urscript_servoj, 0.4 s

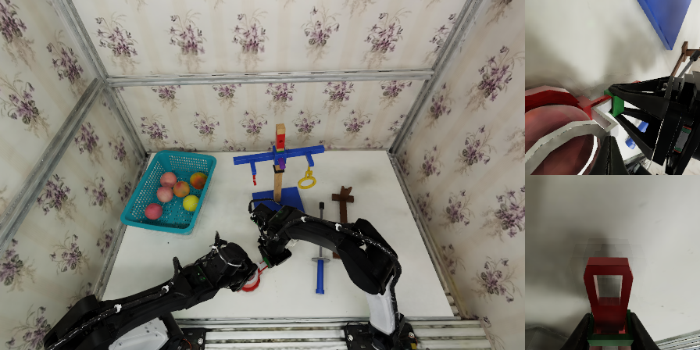R joints 47 116 82 -52 -15 102, 228 12 32, -14 21 -97, -80 -59 -2, 34. L joints -51 66 28 -8 1 -89, 191 60 80, 42 -55 -72, 43 -58 69, 0. Camera -113 27 923, 63 0 -78, -2 -100 -1
servoj([0.8183, 2.0327, 1.4337, -0.9157, -0.2655, 1.7756]) # right
rq_move(164) # right
servoj([-0.8887, 1.1444, 0.4831, -0.1331, 0.0258, -1.5500]) # left
rq_move(255) # left

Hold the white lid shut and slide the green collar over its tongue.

servoj([0.8619, 2.0553, 1.4524, -0.8594, -0.2625, 1.8283]) # right
rq_move(178) # right
servoj([-0.8873, 1.1540, 0.4710, -0.1802, 0.0273, -1.5482]) # left
